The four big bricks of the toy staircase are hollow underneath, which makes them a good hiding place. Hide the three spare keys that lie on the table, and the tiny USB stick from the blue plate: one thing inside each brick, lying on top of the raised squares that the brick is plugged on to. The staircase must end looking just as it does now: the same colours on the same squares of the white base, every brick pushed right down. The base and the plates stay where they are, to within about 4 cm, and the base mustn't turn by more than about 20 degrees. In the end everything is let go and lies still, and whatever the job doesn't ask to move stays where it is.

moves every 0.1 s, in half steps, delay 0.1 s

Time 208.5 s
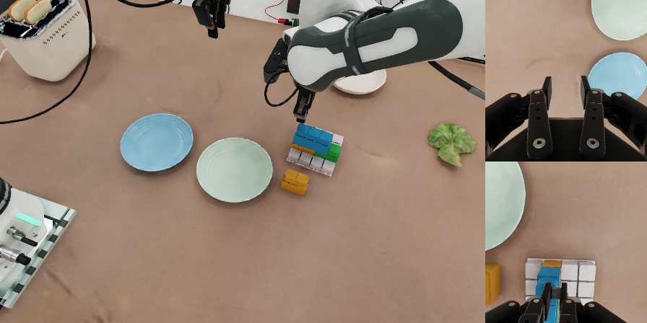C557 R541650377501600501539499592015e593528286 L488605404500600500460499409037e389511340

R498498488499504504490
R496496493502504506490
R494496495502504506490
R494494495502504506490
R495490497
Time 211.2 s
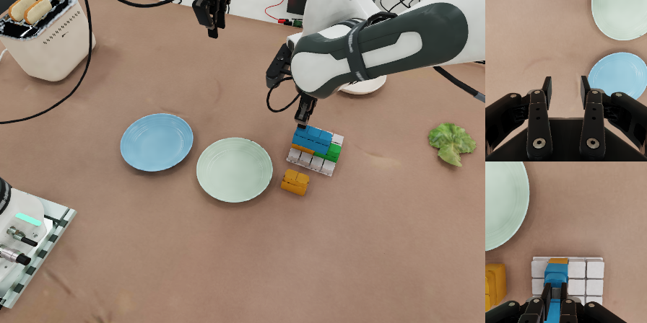C557 R541651375500600500541500591015e594527284 L488605404500600500460499409037e389511340

R493524504
R492524507
R492526509
R492526509
R492524509
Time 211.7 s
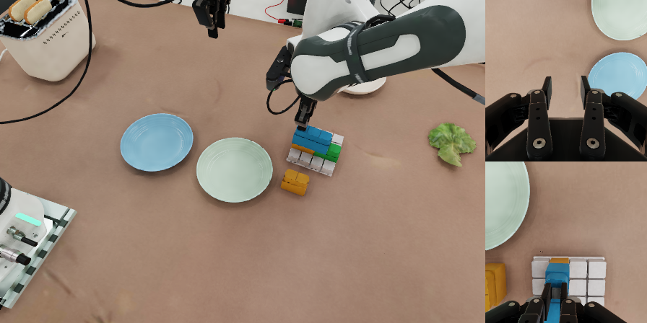C557 R541652374500600500541500591015e594527285 L488605404500600500460499409037e389511340

R492524509
R492524509
R492524509
R492524509
R500500500500500500490
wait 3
R500500500500500500522
R500500500500500500522
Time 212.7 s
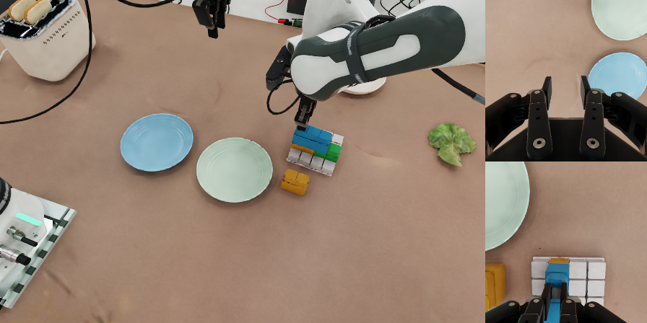C557 R541652374500600500541500591015e594527285 L488605404500600500460499409037e389511340

R500500500500500500522
R500500500500500500513
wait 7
R500478500
R500458500
R497448476500500500525
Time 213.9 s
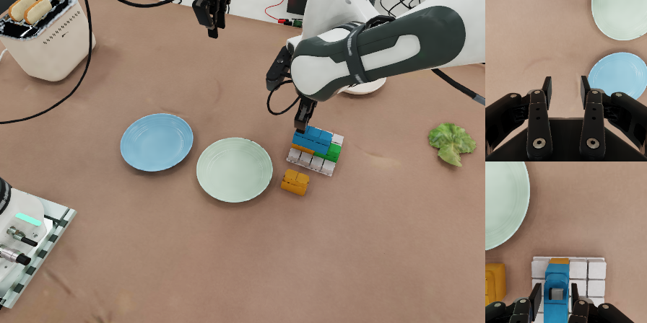C557 R541652374500600500541500591037e594527284 L488605404500600500460499409037e389511340

R493446452500500500525
R488472407497500499525
R485498373495500497512
R484518354
R483526352
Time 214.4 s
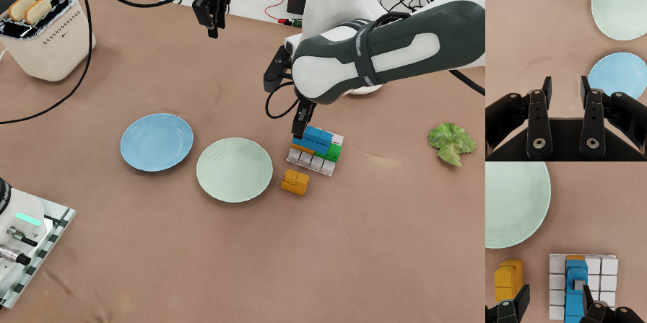C557 R539648365499600500540501592062e595522279 L488605404500600500460499409037e389511340

R487522372
R491516392502502499500
R499504431
R503494461
R505490482
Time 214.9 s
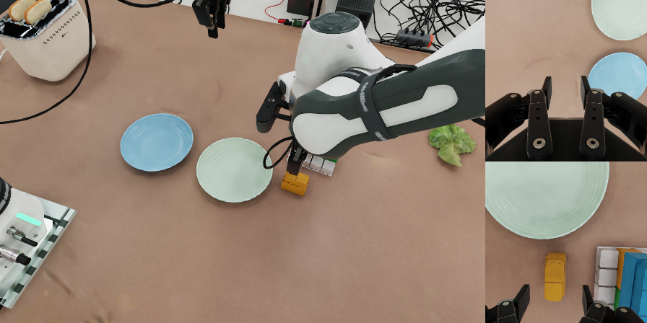C557 R535653346499600499539501592062e595518271 L488605404500600500460499409037e389511340

R503488491
R502490493
R502492493
R502492493
R500494494
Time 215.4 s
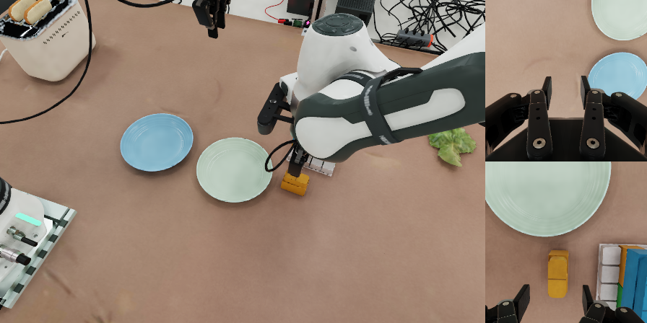C557 R536653345499600499540501592062e596517270 L488605404500600500460499409037e389511340

R501496496
hold
hold
R501502504
R501502504
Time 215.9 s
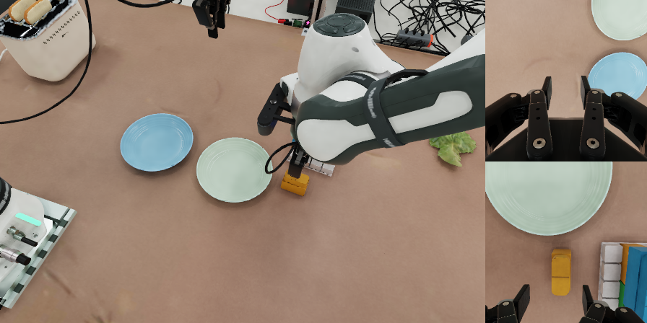C557 R536652344499600500541501591062e596516269 L488605404500600500460499409037e389511340

R501502504
R501502504
R501502504
R501502504
R501502504
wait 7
R495526506
R492550509
R492572509
R494582506
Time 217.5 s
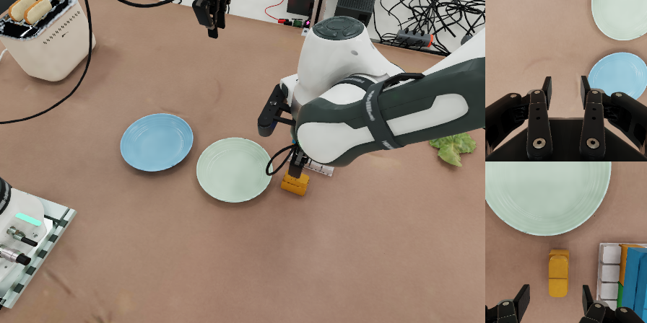C557 R536654344499600500540500592062e595517270 L488605404500600500460499409037e389511340

R494574506
R494562506
R494546506
R494536508
R494530508
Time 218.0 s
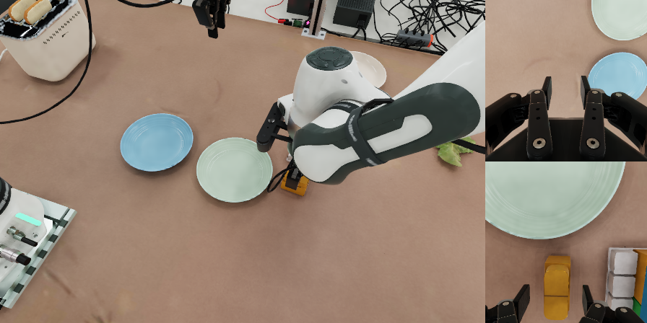C557 R536666344500600500540500592062e592522276 L488605404500600500460499409037e389511340

R494524508
R494524508
R495524506
R495524506
R495524506
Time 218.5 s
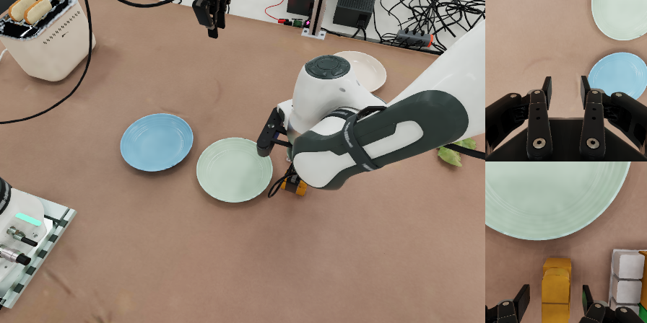C557 R536670344500600500540500592062e591523278 L488605404500600500460499409037e389511340

R495520506
R495514506
R495510506
R495506506
R495506506
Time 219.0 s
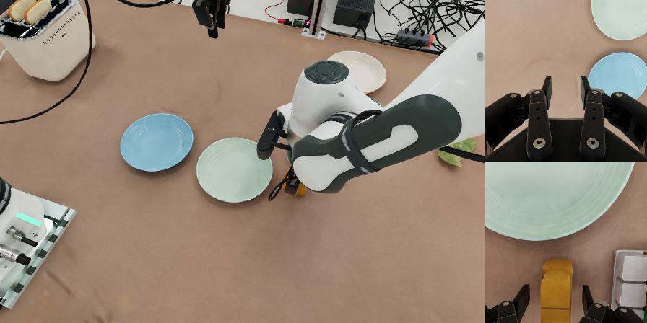C557 R536672343500600500540500592062e590524279 L488605404500600500460499409037e389511340

R495506506
R496506508
R495504506
R497504505
hold
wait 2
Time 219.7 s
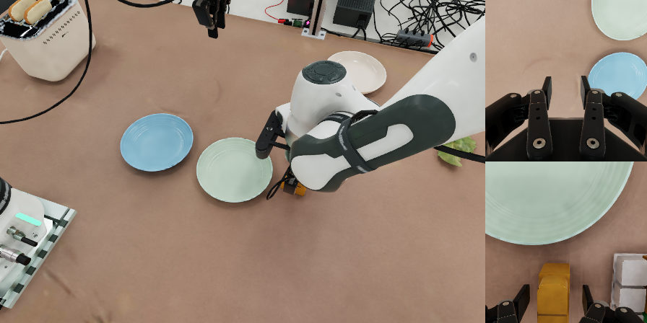C557 R536673344499600500540500592062e589525280 L488605404500600500460499409037e389511340

hold
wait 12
R501498497500500500460
R501498497500500500460
R501498497500500500460
R501498497500500500460
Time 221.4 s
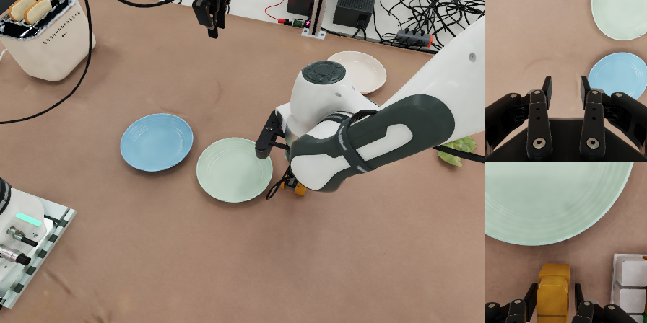C557 R536673344499600500540500592039e589525280 L488605404500600500460499409037e389511340

R501498497500500500468
R501498497500500500468
R501498497500500500468
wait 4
R502470499
R503444501
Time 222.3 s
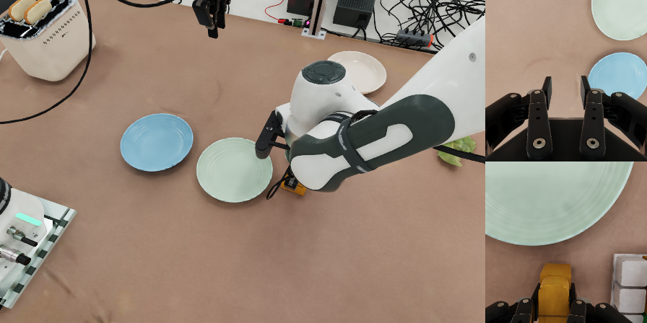C557 R536673344499600500540500592033e590525279 L488605404500600500460499409037e389511340

R509406516
R511376530
R516358543
R514350552
R513390567497498503490
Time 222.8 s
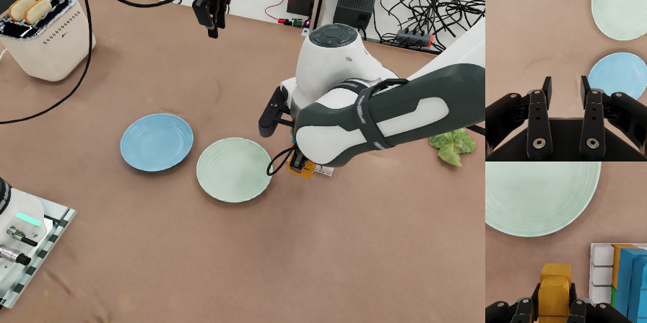C557 R538655349502600502541498591033e594519273 L488605404500600500460499409037e389511340

R510432579495496506490
R508470586494496506490
R507496590492496507490
R503508589492498507490
R495514583492498507490
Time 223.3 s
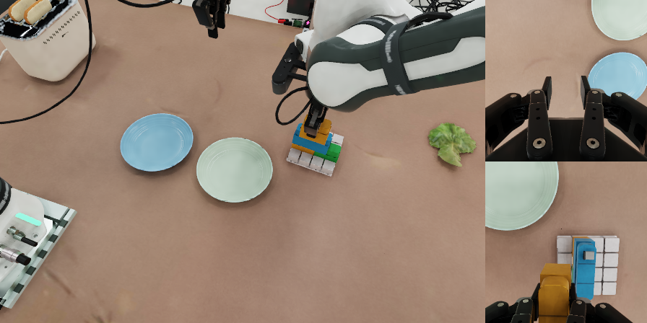C557 R545639362503600503542496591033e599516271 L488605404500600500460499409037e389511340

R489518573492496507490
R484518557492496507490
R481526539492496509490
R479534526492496509490
R478538517494496508490
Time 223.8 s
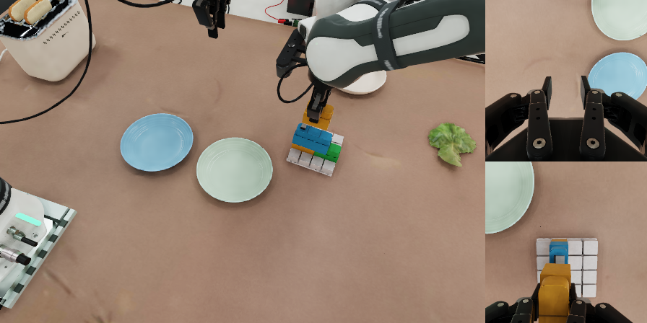C557 R547640371503600502542496591033e598520276 L488605404500600500460499409037e389511340

R479538515494496508490
R478534517494496508490
R478534517497496509490
R478534517497496509490
R478534517497496509490
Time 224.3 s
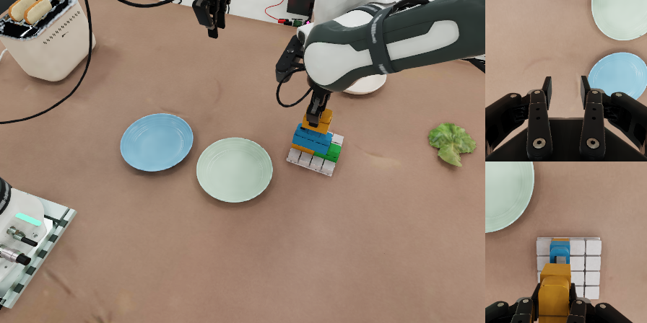C557 R547643371504600501542498591033e597521278 L488605404500600500460499409037e389511340

R478530517499496509490
R479526519499496509490
R479522519499496511490
R479522519499496509490
R479520519499496509490
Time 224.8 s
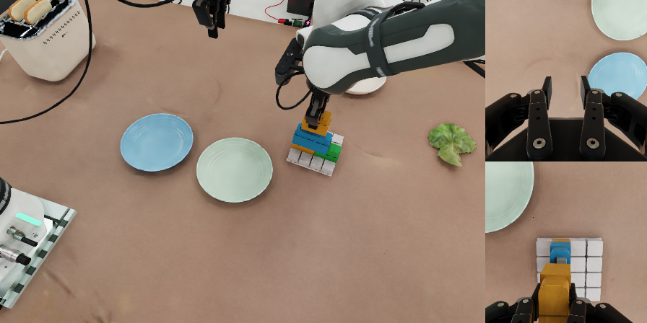C557 R547644371504600500542498591033e597522279 L488605404500600500460499409037e389511340

R480520517499496509490
R482520516499498509490
R488514514498498507490
R493508511
R495500506
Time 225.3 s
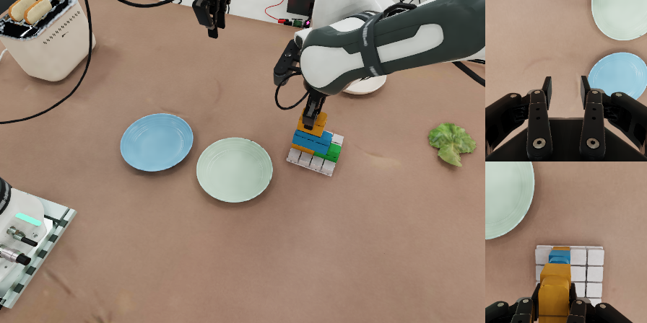C557 R545647372500600500541500591033e596523281 L488605404500600500460499409037e389511340

R498496501
R499494496
R500496492
R500496492
R501496491
R501496491
R501496491
R502496493
R504496492
R505496494
R505496494
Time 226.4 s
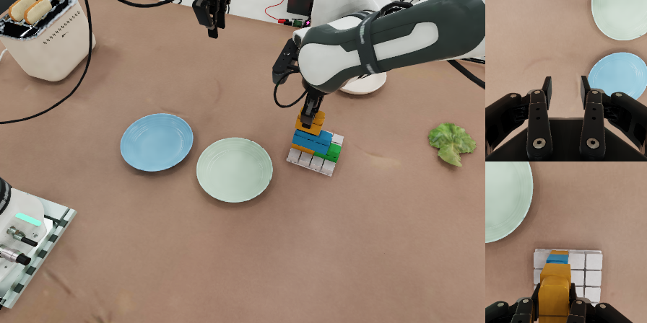C557 R544647373499600500540501592033e596524282 L488605404500600500460499409037e389511340

R505496494
R505498494
R505498494
R503500495
R503500495
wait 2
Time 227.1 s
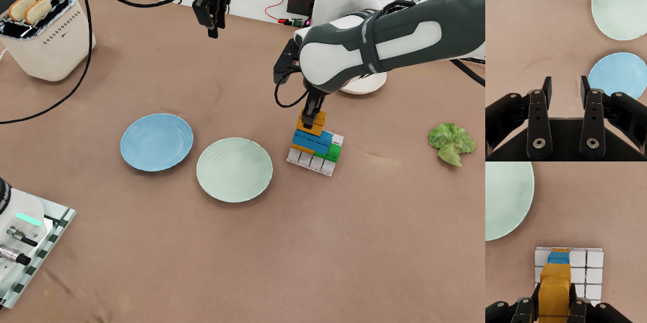C557 R545647373499600499540501592033e596524281 L488605404500600500460499409037e389511340

R498502501
R496506501
R496508501
R496512501
R497514503
R495516506
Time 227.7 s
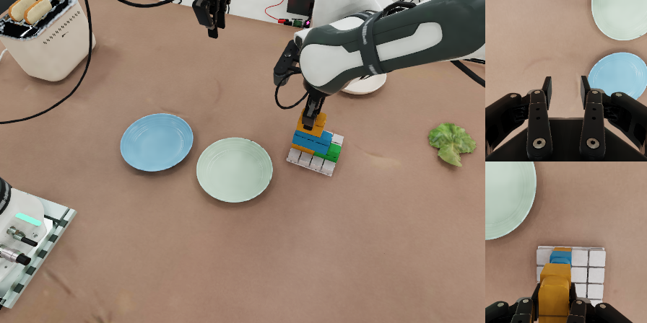C557 R545647372500600499540501592033e596524281 L488605404500600500460499409037e389511340

R494520508
R495522510
R493528511
R492532513
R492532515
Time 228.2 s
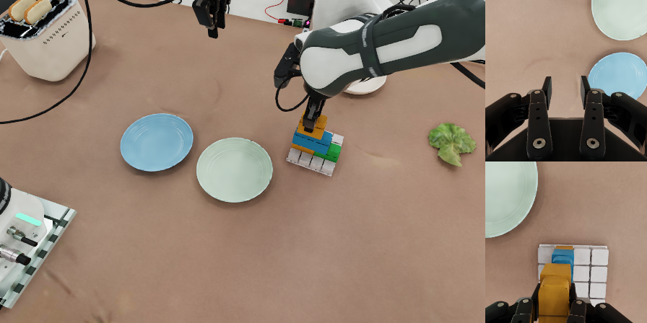C557 R545648371500600498540502592033e596524281 L488605404500600500460499409037e389511340

R492538515
R492544515
R492546515
R492550513
R492556513
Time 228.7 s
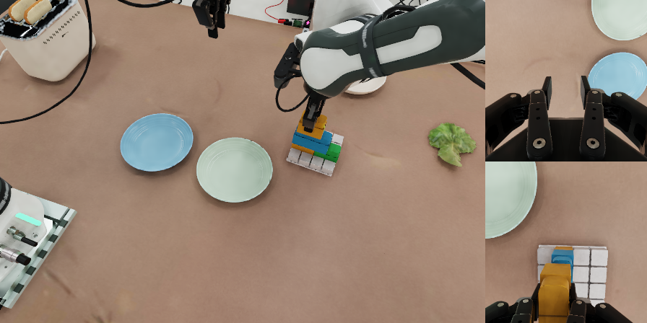C557 R545648371500600499540501592033e596523281 L488605404500600500460499408037e389511340

R492558513
R492558513
R500500500
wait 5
R497496505
R497492505
R496492508
R496494508
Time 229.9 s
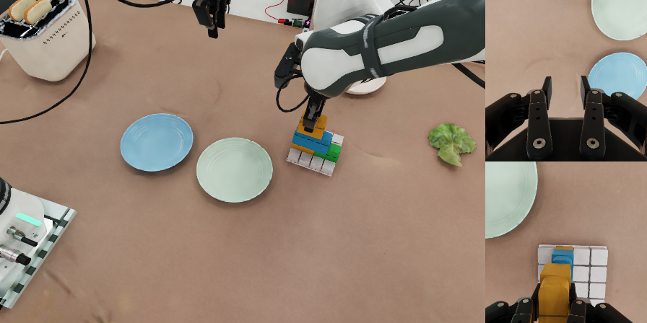C557 R545648371499600499540501592033e596523281 L488605404500600500460499408037e389511340

R495496510
R495498510
R493500511
R493500513
R492500515
R490500516
R490500516
R490500516
R490502516
R490504516
R492508515
R493514513
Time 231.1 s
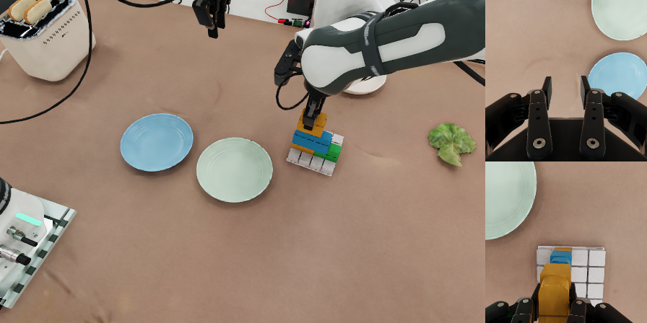C557 R545647372499600500540501592033e596523281 L488605404500600500460499408037e389511340

R495518510
R495522510
R495524510
R493526511
R493530513
R492532513
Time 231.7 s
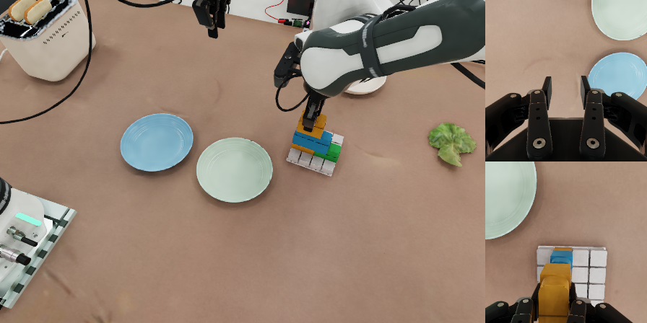C557 R545648372499600499540501592033e596524281 L488605404500600500460499408037e389511340

R493532513
R493538513
R493542513
R495544510
R495548510
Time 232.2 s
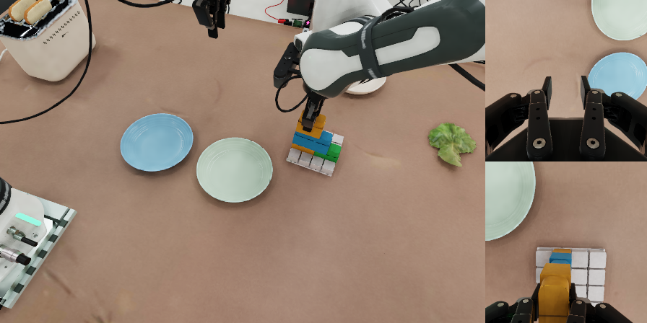C557 R545649372499600499540501592033e596524282 L488605404500600500460499408037e389511340

R495544512
R495534512
R495524512
R500500500
hold
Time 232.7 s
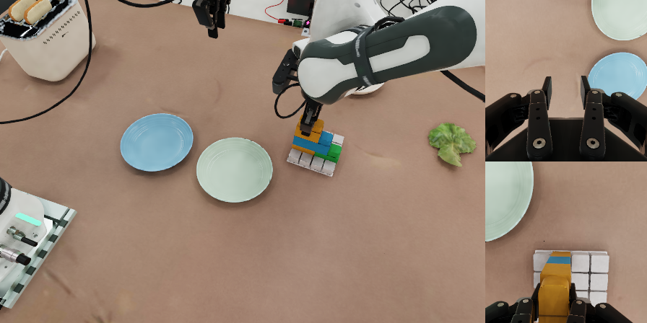C557 R544653372499600499540501592033e595525283 L488605404500600500460499408037e389511340

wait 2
R500500500500500500526
R500500500500500500526
R500500500500500500526
R500500500500500500518
R500500500500500500506
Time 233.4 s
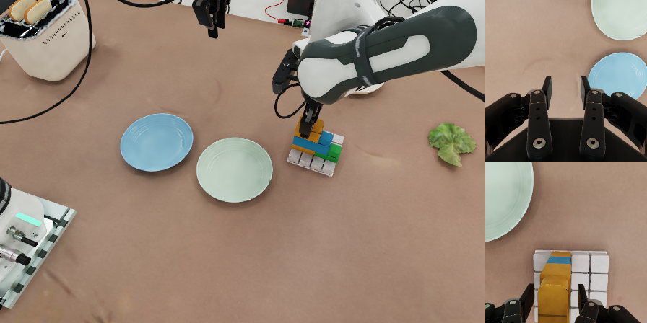C557 R544653372499600499540501592055e595525283 L488605404500600500460499408037e389511340

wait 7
R500482500
R501464497
R501432497
R504406492
R513390490
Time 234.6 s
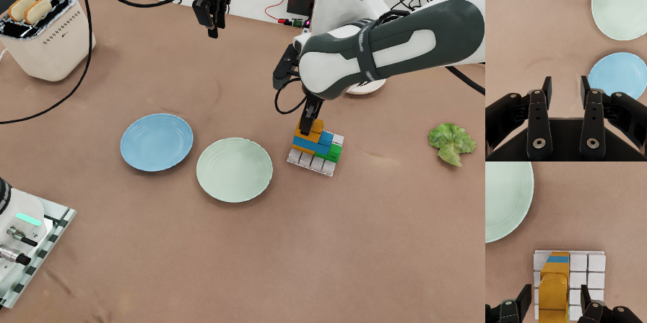C557 R544649372498600500540501592058e596524281 L488605404500600500460499408037e389511340

R519386486
R522402485
R525420486
R520452492
R517480495
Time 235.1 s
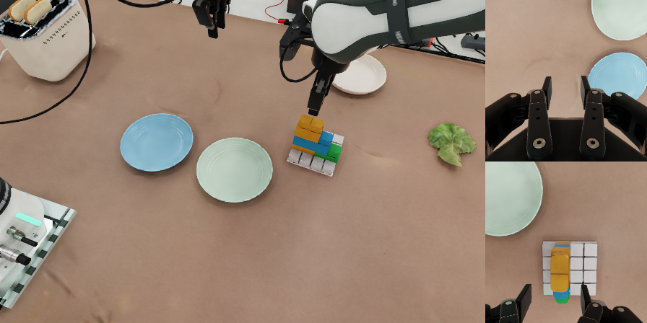C557 R546628371498600501541500591058e599518273 L488605404500600500460499408037e389511340

R513498496
R513504496
R511506496
R512506498
R510504499
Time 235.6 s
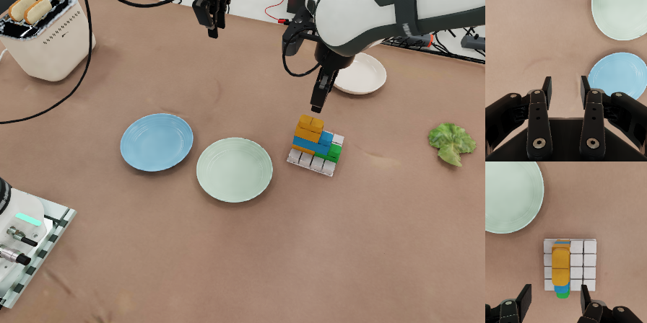C557 R547628370499600500541500591058e600517272 L488605404500600500460499408037e389511340

R506504500
hold
hold
hold
hold
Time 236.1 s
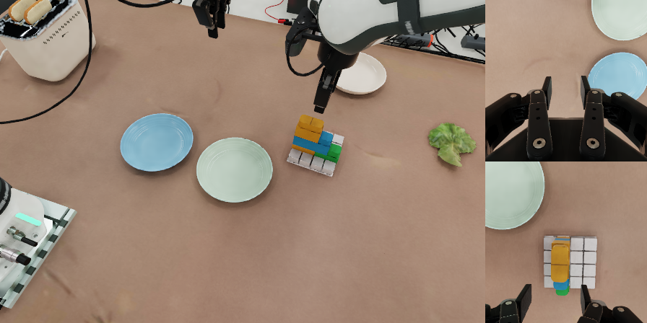C557 R548628370499600499540501592058e600517272 L488605404500600500460499408037e389511340

hold
hold
hold
hold
hold
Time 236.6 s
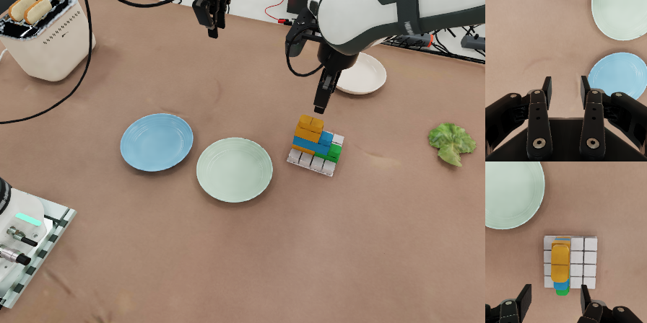C557 R548628370499600499540501592058e600517272 L488605404500600500460499408037e389511340

hold
hold
hold
hold
hold
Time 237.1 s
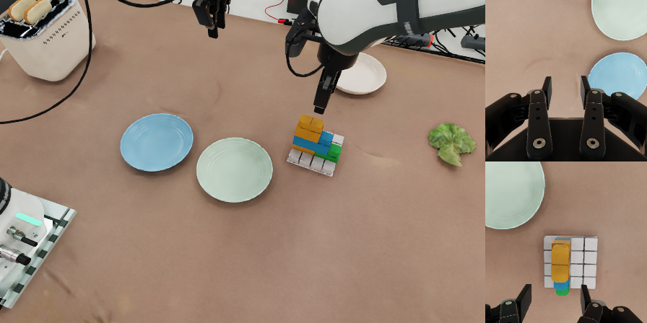C557 R548628370499600499540502592058e600517273 L488605404500600500460499408037e389511340

done
